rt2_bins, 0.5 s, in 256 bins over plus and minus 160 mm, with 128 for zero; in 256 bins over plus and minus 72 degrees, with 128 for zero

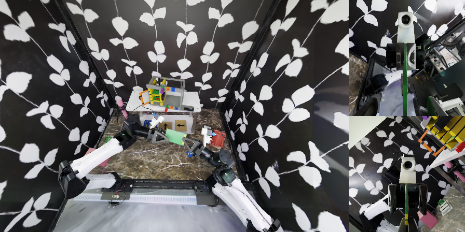R 152 -114 394, 49 84 25, 64 -15 -75, 3. L 164 -27 381, -25 -97 -1, -64 16 76, 56. Camera -125 -57 908, 64 0 -77, 2 -100 2

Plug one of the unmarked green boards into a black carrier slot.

0 128 128 128 128 128 128 255 128 128 128 128 128 128 211
